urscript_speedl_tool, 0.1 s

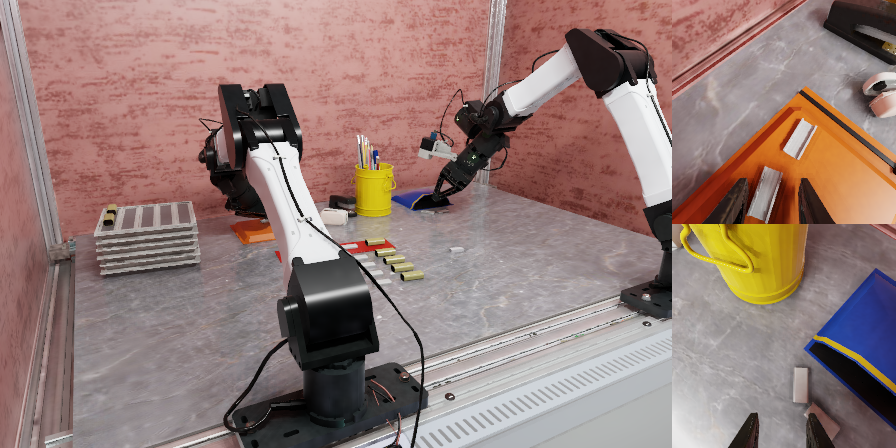R 245 304 1111, -57 79 24, 39 1 92, 34. L -153 328 1028, 32 65 69, 91 -2 -41, 37. Camera 360, 0 32 95, 100 0 0

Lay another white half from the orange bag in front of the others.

speedl(in_tool([0.001, 0.027, 0.000, -0.05, 0.03, 0.07]), a=5) # right
rq_move(162) # right
speedl(in_tool([-0.008, -0.007, 0.006, 0.00, 0.00, 0.00]), a=5) # left
rq_move(151) # left
